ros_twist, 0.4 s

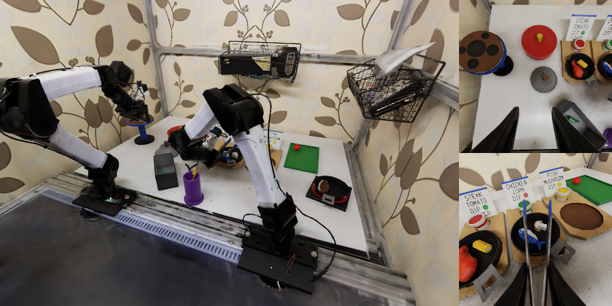R 296 3 62, 82 -26 -50, -36 -93 -10, 29. L 256 322 200, 57 -1 -82, -1 -100 0, 52. Camera -390 -300 533, 80 29 -52, 34 -94 0

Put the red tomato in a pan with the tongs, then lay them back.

right_twist: {linear: {x: 0.095, y: -0.151, z: 0.120}, angular: {x: 0.06, y: 0.44, z: 0.06}}
right_gripper: {position: 0.028}
left_twist: {linear: {x: 0.000, y: 0.000, z: 0.000}, angular: {x: 0.00, y: 0.00, z: 0.00}}
left_gripper: {position: 0.052}
